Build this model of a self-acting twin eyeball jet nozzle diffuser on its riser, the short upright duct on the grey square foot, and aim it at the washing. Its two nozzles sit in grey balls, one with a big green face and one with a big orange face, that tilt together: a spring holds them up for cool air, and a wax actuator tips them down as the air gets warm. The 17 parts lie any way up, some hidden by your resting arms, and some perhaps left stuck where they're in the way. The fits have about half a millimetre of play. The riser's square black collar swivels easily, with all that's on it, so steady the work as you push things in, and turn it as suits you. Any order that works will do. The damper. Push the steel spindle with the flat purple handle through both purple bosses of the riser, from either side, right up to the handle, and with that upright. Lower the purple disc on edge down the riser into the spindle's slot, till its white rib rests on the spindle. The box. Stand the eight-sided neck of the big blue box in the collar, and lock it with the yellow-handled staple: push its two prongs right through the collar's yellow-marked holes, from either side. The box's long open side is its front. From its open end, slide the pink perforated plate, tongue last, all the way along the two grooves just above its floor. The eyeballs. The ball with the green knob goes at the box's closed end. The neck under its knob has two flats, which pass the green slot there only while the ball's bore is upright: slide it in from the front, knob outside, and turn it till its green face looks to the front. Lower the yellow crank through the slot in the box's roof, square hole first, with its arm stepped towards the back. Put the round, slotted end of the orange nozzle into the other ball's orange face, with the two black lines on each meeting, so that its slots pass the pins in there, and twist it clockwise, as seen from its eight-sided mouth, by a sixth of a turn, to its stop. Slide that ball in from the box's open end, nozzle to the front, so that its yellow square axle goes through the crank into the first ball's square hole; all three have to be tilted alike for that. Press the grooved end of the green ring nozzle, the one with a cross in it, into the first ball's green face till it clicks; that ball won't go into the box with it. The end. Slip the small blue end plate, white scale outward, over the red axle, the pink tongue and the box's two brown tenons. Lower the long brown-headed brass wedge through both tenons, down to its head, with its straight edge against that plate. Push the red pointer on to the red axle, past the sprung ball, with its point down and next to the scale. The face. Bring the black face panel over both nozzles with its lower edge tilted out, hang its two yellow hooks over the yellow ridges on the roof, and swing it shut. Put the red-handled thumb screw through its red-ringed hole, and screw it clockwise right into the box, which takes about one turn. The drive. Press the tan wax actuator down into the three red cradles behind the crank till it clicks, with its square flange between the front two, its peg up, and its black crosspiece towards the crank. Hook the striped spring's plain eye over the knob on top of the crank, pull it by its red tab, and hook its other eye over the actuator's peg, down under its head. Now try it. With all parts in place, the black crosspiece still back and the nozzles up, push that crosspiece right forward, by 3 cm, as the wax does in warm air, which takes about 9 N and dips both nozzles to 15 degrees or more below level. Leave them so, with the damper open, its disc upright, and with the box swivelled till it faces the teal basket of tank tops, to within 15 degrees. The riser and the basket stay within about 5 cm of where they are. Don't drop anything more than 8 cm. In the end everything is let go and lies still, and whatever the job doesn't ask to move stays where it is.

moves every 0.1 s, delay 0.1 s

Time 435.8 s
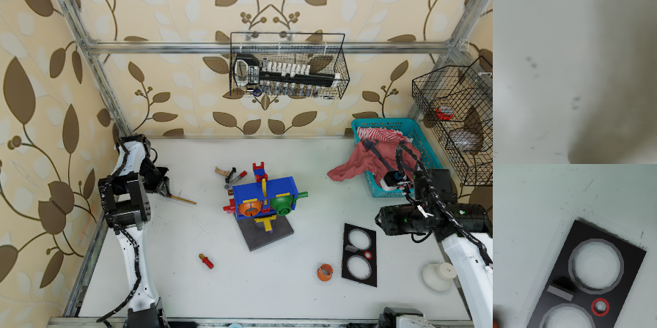C550 R582671341486587548599509513029 L423719395525596491533501594010

R459488513505515516500 L522419489524520493491
R460488515504515517500 L530407488533527492491
R459488516504515517500 L533405495540530492491
R459488518503514518500 L534415498541532493491
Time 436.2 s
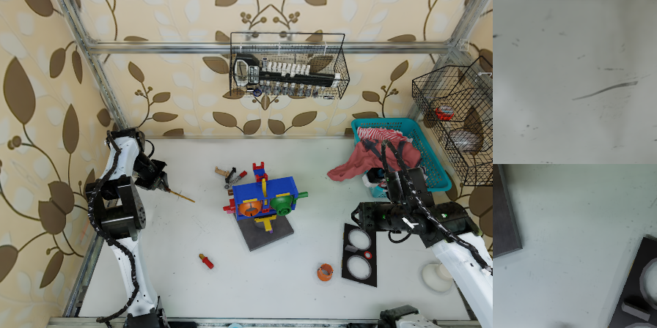C550 R568668342477583550597522509029 L428700390529596504547482587010

R458486519502514519500 L534424498540533494491
R457485520501513519500 L533427499540534496491
R455484520501513520500 L534425498541534497491
R455485520500512520500 L534422497542534499491
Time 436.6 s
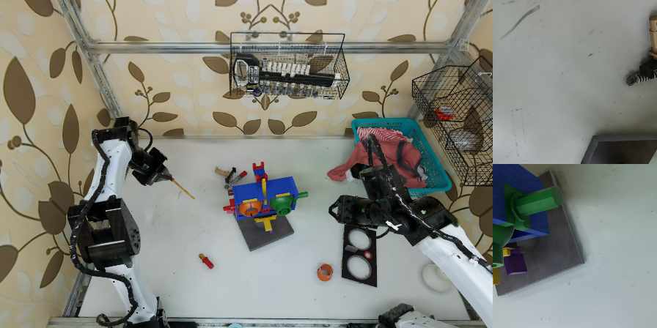C550 R553666345466579550592538502029 L436679386537589527567454558010

R455485519499511520500 L535420495543534500491
R454483520498510521500 L534420494544533502491
R452483519497509521500 L534420493544533503491
R450483517496507522500 L536426491543534504491
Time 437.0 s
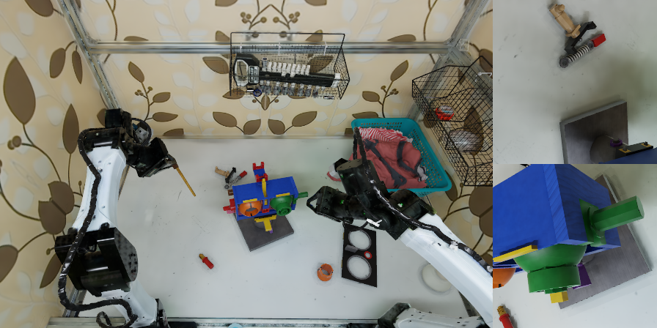C550 R539664349456575550585553494029 L445658384546576545579442517010

R449483516495506522500 L538431490543535504491
R448483515494505523500 L542443487542538503491
R447482515492504523500 L544452484541540503491
R447482514491504522500 L547464481539542502491
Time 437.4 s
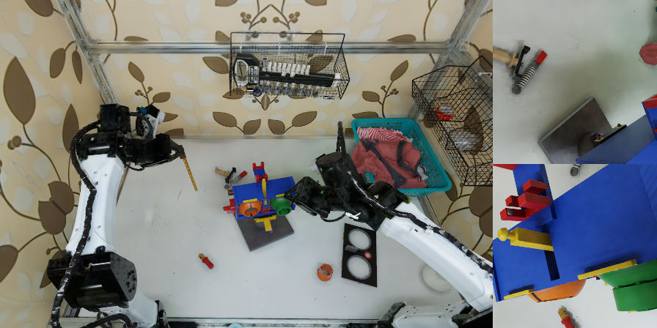C550 R523661353445569546573567487029 L455644381559562552580447473010

R446482514490503522500 L548471479538543501491
R450484512490502520500 L549475477539543499491
R455485510490502519500 L549475475540543497491
R466487508492502515500 L549473473542542494491
